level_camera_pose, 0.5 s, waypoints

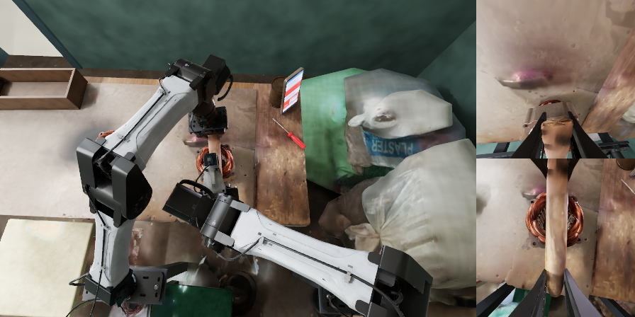R -54 608 140, -7 85 53, 99 0 13, 25. L -70 623 313, 10 99 -3, 99 -10 10, 32. Camera 702, 0 93 36, 100 0 0
R487652285493585553599500513025 L482656328510599497599490510032

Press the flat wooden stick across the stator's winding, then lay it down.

R490657282496587550599498513000 L480665326506599489599495510000
